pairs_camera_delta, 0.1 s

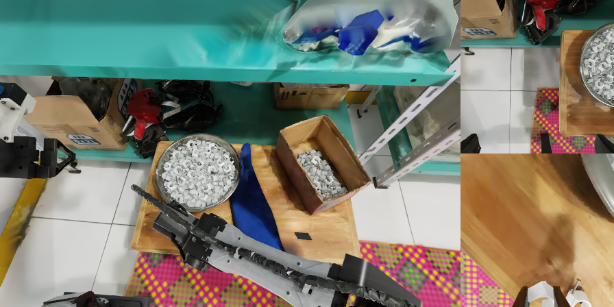R -75 224 627, -14 32 94, 69 -65 32, 22. L -347 5 451, 7 1 100, 100 4 -7, 93. Camera 686, -3 -46 -89

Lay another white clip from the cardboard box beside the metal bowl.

R: position x=-11 y=-2 z=+7 rotation rx=+0.6 ry=-0.4 rz=+0.8 grip=-14 | L: position x=+0 y=+0 z=+0
